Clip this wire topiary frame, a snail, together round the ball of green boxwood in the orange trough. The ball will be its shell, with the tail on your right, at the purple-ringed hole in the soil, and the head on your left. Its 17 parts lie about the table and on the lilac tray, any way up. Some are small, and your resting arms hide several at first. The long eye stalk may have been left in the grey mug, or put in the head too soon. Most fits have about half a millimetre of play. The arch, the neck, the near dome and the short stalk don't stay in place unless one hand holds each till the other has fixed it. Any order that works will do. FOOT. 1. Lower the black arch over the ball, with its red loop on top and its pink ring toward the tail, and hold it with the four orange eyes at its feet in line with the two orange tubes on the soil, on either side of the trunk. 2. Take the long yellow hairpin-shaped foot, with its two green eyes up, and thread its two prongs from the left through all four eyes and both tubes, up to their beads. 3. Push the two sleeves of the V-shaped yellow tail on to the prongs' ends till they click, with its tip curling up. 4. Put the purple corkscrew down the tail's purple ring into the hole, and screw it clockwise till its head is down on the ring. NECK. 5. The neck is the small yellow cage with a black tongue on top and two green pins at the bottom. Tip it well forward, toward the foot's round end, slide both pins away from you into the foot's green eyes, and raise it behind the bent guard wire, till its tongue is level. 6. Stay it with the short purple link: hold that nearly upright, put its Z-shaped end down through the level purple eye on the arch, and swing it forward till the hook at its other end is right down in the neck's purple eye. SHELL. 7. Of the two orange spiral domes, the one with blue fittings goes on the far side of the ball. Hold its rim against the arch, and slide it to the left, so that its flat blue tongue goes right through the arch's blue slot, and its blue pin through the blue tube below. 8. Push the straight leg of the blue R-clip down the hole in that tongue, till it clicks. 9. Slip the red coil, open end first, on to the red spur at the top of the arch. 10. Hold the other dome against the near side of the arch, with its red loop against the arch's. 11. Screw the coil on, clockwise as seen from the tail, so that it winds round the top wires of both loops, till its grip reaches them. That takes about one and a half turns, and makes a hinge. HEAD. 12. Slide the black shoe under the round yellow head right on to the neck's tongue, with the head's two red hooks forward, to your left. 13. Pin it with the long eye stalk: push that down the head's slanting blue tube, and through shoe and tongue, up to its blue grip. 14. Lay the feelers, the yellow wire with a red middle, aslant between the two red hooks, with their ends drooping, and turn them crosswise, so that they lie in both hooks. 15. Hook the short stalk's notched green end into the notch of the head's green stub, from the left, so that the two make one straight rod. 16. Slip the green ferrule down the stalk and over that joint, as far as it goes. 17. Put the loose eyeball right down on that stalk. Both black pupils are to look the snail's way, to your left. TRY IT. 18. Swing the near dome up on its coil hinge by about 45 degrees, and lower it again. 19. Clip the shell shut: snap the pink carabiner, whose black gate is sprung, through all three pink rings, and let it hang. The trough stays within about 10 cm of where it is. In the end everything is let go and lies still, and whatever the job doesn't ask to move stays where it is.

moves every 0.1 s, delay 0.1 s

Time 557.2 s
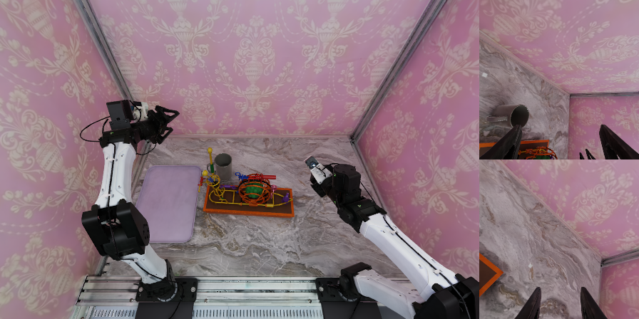C551 R572662374491543590574442535039 L442631406556536575547412507078

hold
hold
hold
hold
hold
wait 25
done
